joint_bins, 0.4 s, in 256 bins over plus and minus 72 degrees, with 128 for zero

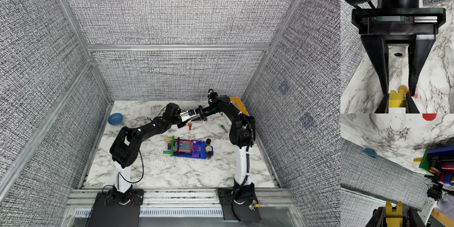R joints 9 132 115 -68 -61 71, 435 -87 158, -9 87 -48, -88 -30 -38, 32. L joints -35 112 79 3 20 37, 421 -62 175, 46 -75 -48, -87 -29 -39, 19. Camera -138 52 897, 64 0 -77, 0 -100 -1

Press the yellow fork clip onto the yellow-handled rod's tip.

124 130 135 112 128 117 88 128 128 128 128 127 128 44
